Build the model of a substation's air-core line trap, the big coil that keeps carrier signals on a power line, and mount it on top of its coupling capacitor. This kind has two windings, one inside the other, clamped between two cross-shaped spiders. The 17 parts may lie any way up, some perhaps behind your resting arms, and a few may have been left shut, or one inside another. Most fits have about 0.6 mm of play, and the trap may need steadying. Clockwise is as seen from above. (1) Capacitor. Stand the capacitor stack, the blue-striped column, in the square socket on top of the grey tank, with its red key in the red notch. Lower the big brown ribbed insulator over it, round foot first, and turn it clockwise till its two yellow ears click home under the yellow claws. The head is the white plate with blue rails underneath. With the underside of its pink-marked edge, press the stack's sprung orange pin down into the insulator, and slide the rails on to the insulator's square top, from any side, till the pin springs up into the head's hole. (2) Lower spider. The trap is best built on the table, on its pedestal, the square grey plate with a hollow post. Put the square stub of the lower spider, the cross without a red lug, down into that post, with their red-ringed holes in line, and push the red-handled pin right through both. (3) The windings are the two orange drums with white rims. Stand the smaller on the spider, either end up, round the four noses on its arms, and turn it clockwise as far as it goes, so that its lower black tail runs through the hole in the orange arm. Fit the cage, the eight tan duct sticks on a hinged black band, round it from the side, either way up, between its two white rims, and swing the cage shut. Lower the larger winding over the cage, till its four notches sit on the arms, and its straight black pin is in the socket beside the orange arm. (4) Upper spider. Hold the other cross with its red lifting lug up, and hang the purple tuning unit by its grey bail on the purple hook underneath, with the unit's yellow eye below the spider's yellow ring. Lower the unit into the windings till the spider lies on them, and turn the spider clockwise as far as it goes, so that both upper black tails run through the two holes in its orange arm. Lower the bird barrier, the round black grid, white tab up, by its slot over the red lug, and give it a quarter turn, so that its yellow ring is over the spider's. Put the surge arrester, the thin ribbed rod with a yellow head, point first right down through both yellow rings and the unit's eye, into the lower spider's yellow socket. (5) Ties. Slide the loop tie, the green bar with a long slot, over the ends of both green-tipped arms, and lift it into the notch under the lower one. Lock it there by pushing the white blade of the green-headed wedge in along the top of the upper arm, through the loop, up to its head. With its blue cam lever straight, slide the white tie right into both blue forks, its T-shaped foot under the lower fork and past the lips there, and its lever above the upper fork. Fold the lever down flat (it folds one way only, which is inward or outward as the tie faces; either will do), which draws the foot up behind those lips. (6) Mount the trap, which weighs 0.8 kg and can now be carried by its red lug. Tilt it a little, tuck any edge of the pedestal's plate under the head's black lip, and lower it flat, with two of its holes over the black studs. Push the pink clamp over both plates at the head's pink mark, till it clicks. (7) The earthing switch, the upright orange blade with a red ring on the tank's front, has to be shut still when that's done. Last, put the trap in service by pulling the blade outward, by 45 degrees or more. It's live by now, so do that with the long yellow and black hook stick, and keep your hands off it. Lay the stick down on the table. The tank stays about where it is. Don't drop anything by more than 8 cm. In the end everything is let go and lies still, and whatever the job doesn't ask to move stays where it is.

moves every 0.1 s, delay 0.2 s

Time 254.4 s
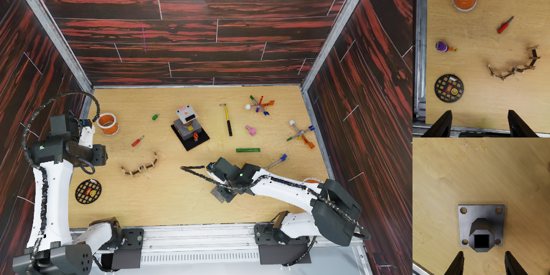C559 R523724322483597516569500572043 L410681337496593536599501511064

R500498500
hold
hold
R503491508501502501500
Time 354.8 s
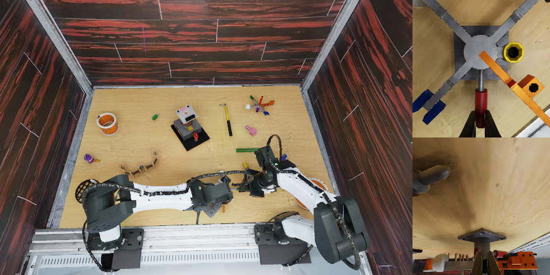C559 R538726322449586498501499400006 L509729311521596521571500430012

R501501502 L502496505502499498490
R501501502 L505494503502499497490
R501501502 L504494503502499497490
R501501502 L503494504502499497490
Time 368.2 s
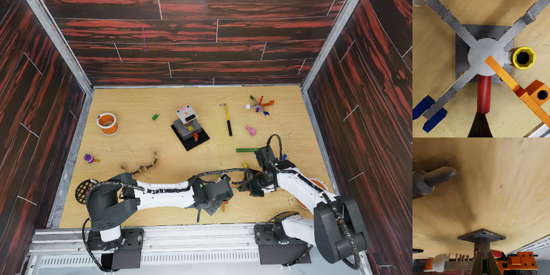C559 R538727323449586500501500400006 L509731313519596520572500430000

L504497502
L504497502
L504496502
L504497502
L504497502
L504497502
L504496502
L504496502
L504497502
L504497502
L504497502
L504497502
L504497502
L496500500500500502500
L489502497499500505500
L486504496498500507500
L486504496498500506500
L487504496498500506500
L484503492498500506500
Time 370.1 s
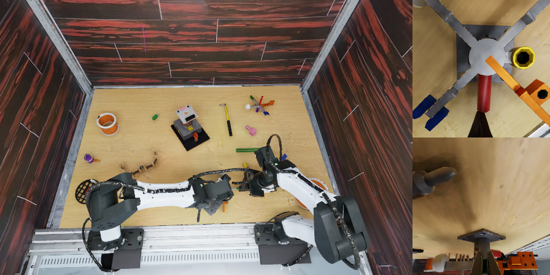C559 R538727323449586500501500400006 L509730313518596520572501430000

L482501489498500505500
L483501488498500505500
L481500488498500505500
L479498486498500505500
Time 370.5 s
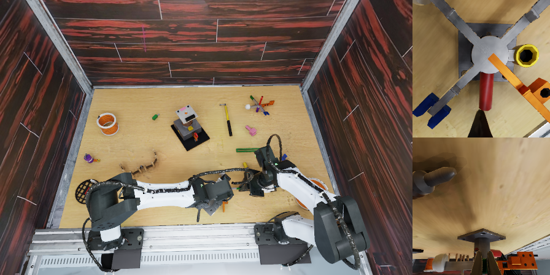C559 R538727323449586500501500400006 L508730313517596520572502430000

L478497485498500504500
L477496485498500504500
L477497485497499504500
L479499487497499504500
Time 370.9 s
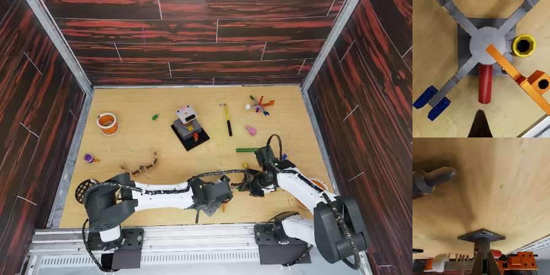C559 R538727323449586500501500400006 L507729312517596520571503429000

L480501488497499504500
L482502489497499504500
L483502490497499504500
L483502490497499504500
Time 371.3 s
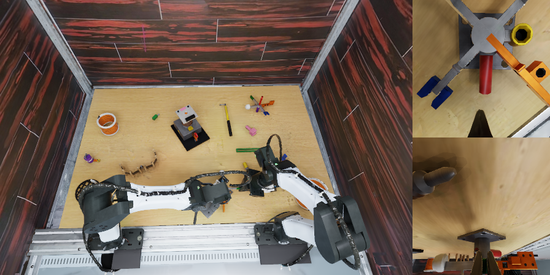C559 R538727323449586500501500400006 L506728311517596520571502429000

L483502490497499504500
L483502490497499504500
L484502490497499504500
L483502490497499504500
L486501491498499503500
L489501492498499503500
L490501493498499503500
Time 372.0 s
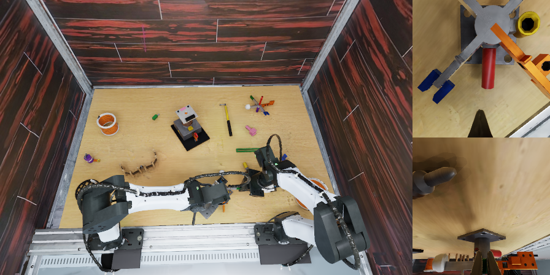C559 R538727323449586500501500400006 L504728310516597520571503430000

L490501494498499503500
L491501494
L491500494
L492500494
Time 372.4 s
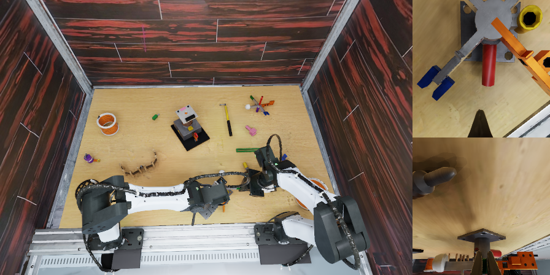C559 R538727323449586500501500400006 L504728310515597520571503430000

L492500494
L492500495
L492500495
L492500495
L492500495
L493500495
L493500495
L494501495
L495501496
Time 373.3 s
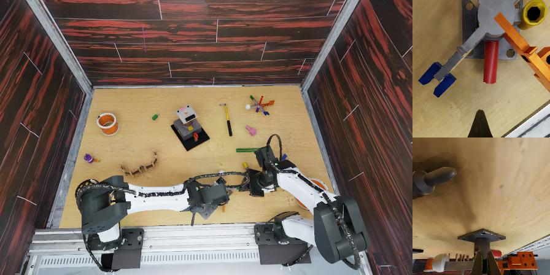C559 R538727323449586500501500400006 L503728309514597519571504430000

L495502496
L496501497
L496501497
R501500501 L496501497
R501500502500500499495 L496501497
R501500501500500499527 L496501497
R500500501500500499527 L496501497
R500499502501500499519 L497501497
R500499502 L499501498
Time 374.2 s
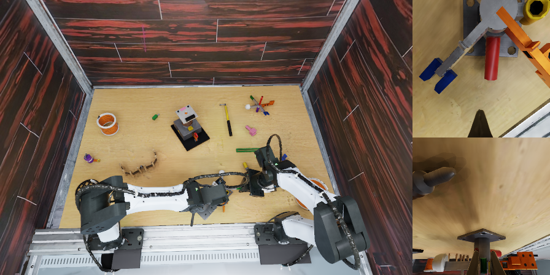C559 R538727323449586499501500400021 L502728309513597519572504430000

R501499503 L500501498
R501500503
R503497502
R505494503500501499500
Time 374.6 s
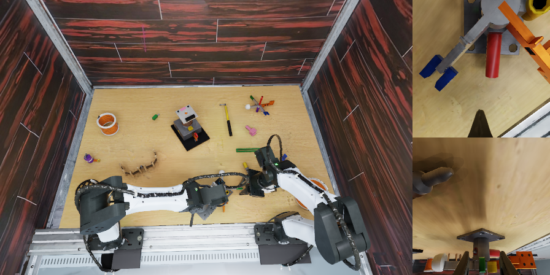C559 R538726323449586499501500400031 L502728309513597519572504430000

R507490503
R508486504
R511481504
R513478503
R510483502
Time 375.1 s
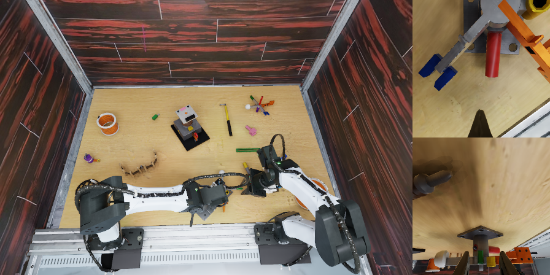C559 R540724323449586499499499400031 L501728308513597519572504430000

R505490500
R502496498
R501497501
R501497503
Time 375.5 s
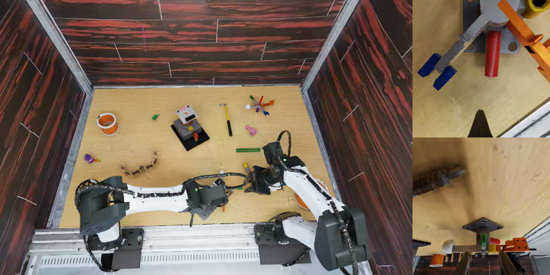C559 R542720323449586500499499400031 L502729308513597519572504430000

R501497504
R501497505
R501497505
R501497505
R501497505
R501497505
R501497505
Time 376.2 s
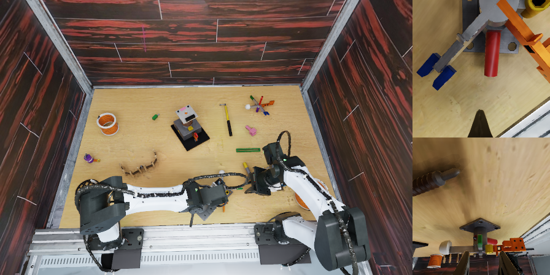C559 R542720322449586499500499400031 L502729308513597518572504430000

R500499503
hold
hold
hold
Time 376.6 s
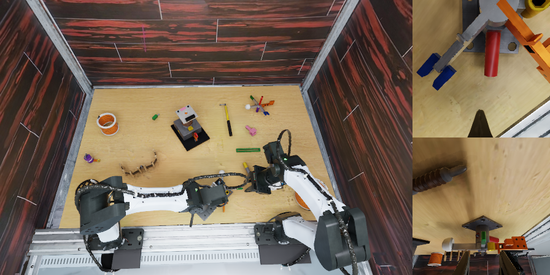C559 R542719323449586500501500400031 L502729308513597518572504430000

R504494504503497498500 L496489507501499500540
R507487508507494497500 L492479515502497499540
R510484511510491496500 L485471523504494498540
R513485511512489494500 L480467531506492497540
R514489509512488493500 L478468533507492497540
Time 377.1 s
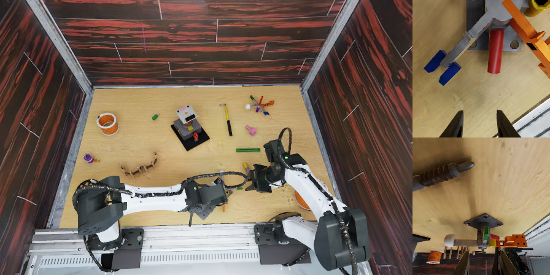C559 R543716325449586502504504400031 L500726309513597519573503431042

R515490508512487492500 L472474534508492499527
R516491509512486492500 L468479534508491500511
R516490510512486491500 L464482535508491501500
R512493507509489493500 L474487526507494502500
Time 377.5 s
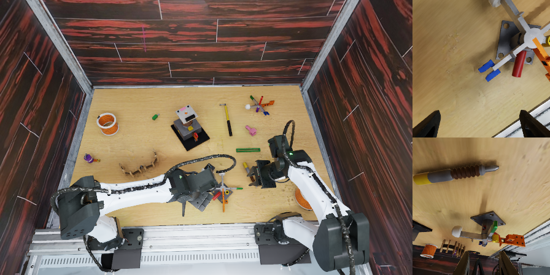C559 R546712328452587506514514402031 L494716318517595525580501440090

R512494506509489492500 L474488526508494502500
R514494506509489492500 L471489527509493502500
R516491509511488491500 L463487531510490501500
R513493508509491492500 L472488527509492501500
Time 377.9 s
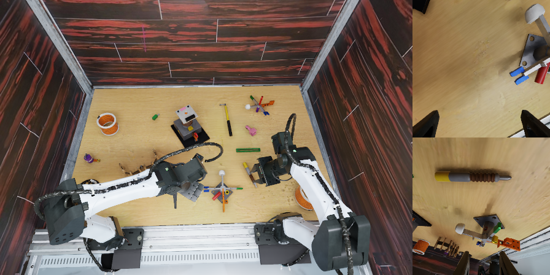C559 R548709330455589509526522406031 L486712325515594531585503447092

R513493507509490492500 L473488526510492501500
R514492507510489491500 L470489526510491502500
R516489509511487490500 L462489531512488502500
R513491508509490492500 L473489526511491501500
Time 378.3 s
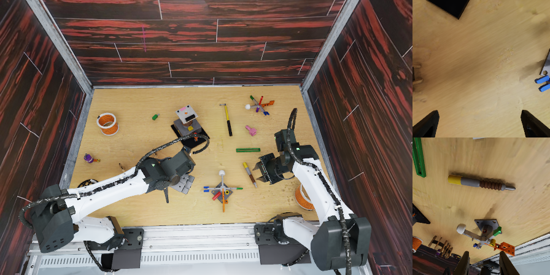C559 R551707332459590512536528411031 L476709331513592538590505457092

R514491508509489491500 L473489525511490501500
R516492507510488490500 L471489527512489502500
R516490508511487489500 L466489529513487502500
R518488510512485488500 L463488530514485502500
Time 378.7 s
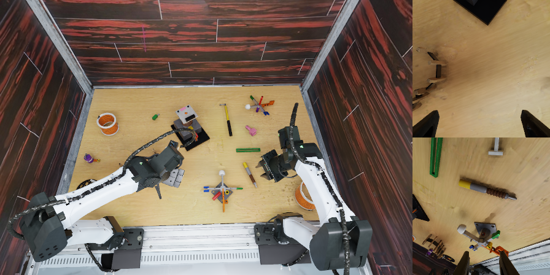C559 R554704334463591516547533418031 L466707336507589545594508468092

R520486510512484487500 L461488530515484503500
R518488509510486488500 L467489527514486503500
R520487508511484486500 L466488527515484503500
R522486508511482484500 L464488529516482504500
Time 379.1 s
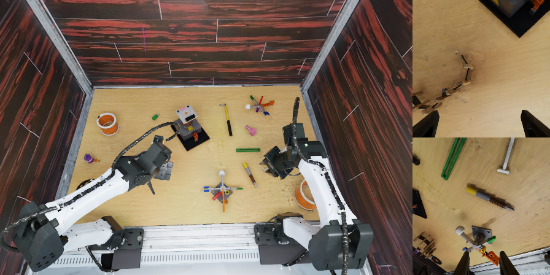C559 R558701337468592520560537429031 L455706342499585553598512484092

R518488507509486487500 L472489525513485503500
R520486508510485486500 L471488526514484503500
R521486507510483485500 L470488527516481503500
R526482508511481482500 L464490530518477504500
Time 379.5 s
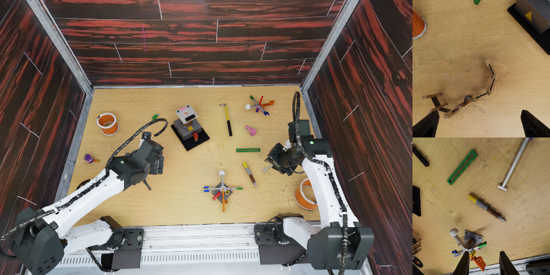C559 R563697339474593524574536443031 L445705347488580559599516499092

R527479508511479480500 L463490532519475504500
R527479507510478479500 L464491535519475504500
R527479506509478479500 L466493537519475504500
R527480504508478479500 L466496540520475503500
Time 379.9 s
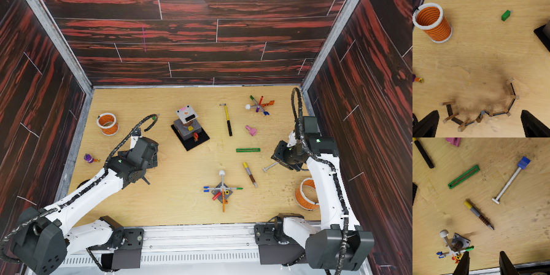C559 R569692341482594529587530460031 L436704353474572565597518519092

R527480503507479479500 L466498543521475503500
R520485502505485483500 L475496533518481502500
R516488502504488486500 L476497534517483502500
R514489502503490488500 L475499536517484502500
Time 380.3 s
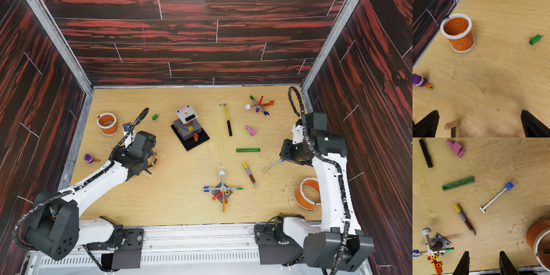C559 R575687342491594534597517480031 L427706363458563565589517542092

R515488502504491488500 L471504541516483502500
R514488503504493490500 L469506542514486502500
R512490503503495491500 L470503543515489502500
R511490503503496492500 L470500545515490502500
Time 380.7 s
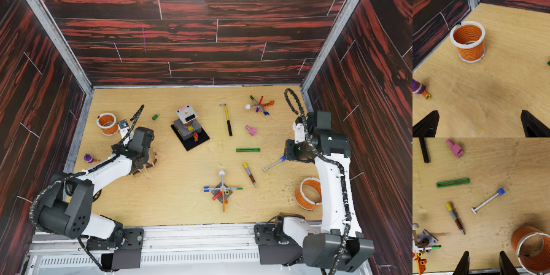C559 R578684342496594535599508491031 L420711371448557564582514555092

R509492503503497494500 L479494537513493502500
R508494503502499495500 L478494536512496503500
R506495503502500496500 L475494535511497503500
R506495503502501497500 L472499536510497503500
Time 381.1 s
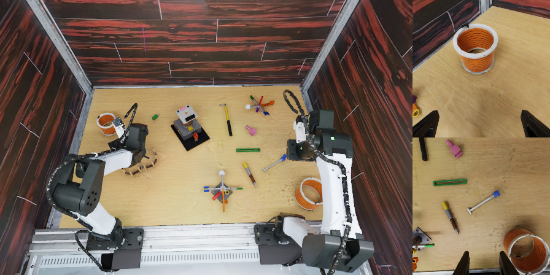C559 R580682342498593536600504497031 L411717379442552562577511563092

R505496504502501497500 L480498531508499503500
R505497504502501497500 L485495528508501502500
R505496504503501497500 L487493526508502502500
R505497504503501497500 L485494525507501502500
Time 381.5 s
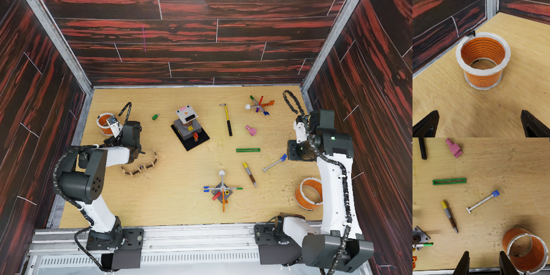C559 R580682342498593535600503497031 L404720384439549562574510566092

R505497504503501497500 L486496523506501502500
R505497504503501497500 L488495521506501502500
R505497504503501497500 L492493519506501502500
R505497504503501497500 L492493518505500502500
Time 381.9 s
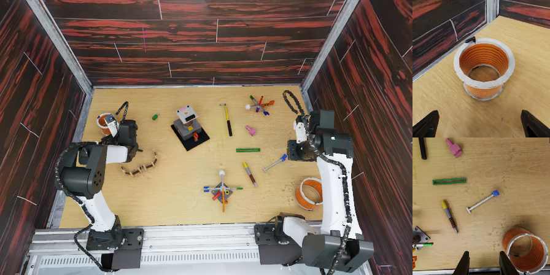C559 R580682342498593535600503497031 L400721387439547563575509566092

R505497504503501498500 L493493519505500502500
R504497504502501498500 L491495519505500502500
R503498504 L490496518504500502500
R502499504 L491496516504500501500
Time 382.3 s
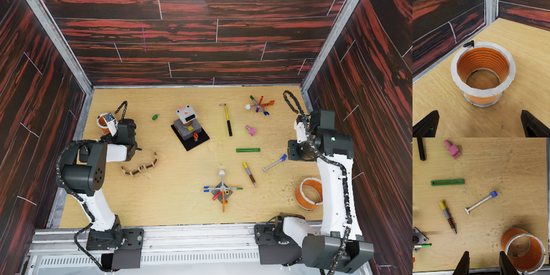C559 R581682342500593536600502497031 L398722389439546564575509566092

R501499504 L494493515504500501500
R501499504 L496492514505500501500
R501499504 L496493512505500502500
R501499504 L496494512504500502500
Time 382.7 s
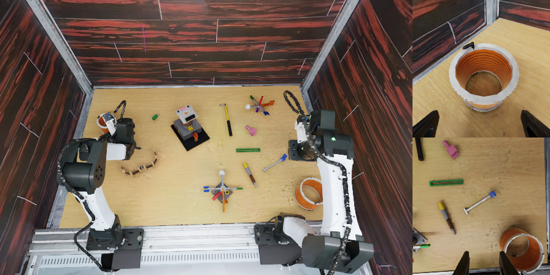C559 R581682342501593536600501497031 L397722391439546564575509566092

R501498504 L496494511504500502500
R500499504 L496495511503500501500
R501498504 L496495511504500501500
R501499504 L496495511504500501500
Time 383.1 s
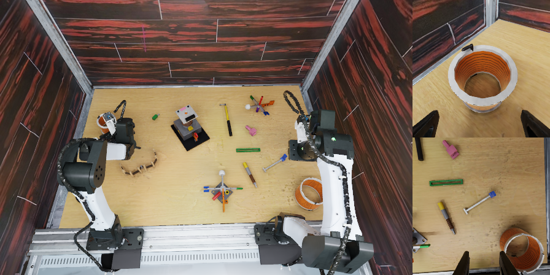C559 R581682342501593536600501496031 L397722391439546565575508565092

R500499504 L496494510504500502500
R500498504 L496494510504500502500
R501499504 L495495510503500502500
R501499504 L495495510503499501500
R501499504 L495495510503499501500
R500499504 L495495509503499501500
R500499504 L495496509503499501500
R500499504 L495496509503499501500
R501499504 L495496509503499501500
R501499504 L495496509503499501500
R501499503 L495496509503499501500
R500499503 L496495508503500501500
